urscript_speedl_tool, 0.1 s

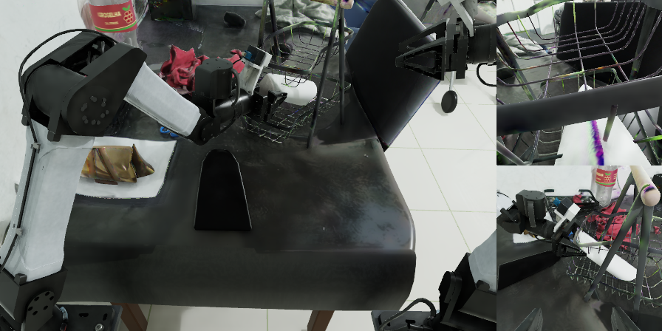R 275 270 553, -87 33 37, 39 0 92, 55. L 57 422 675, 70 14 70, 70 5 -71, 67. Camera 560, 0 70 71, 100 -1 0

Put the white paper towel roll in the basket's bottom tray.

speedl(in_tool([0.000, 0.000, 0.000, 0.00, 0.00, 0.00]), a=5) # right
rq_move(105) # right
speedl(in_tool([-0.029, 0.000, 0.006, -0.05, -0.04, -0.02]), a=5) # left
rq_move(79) # left
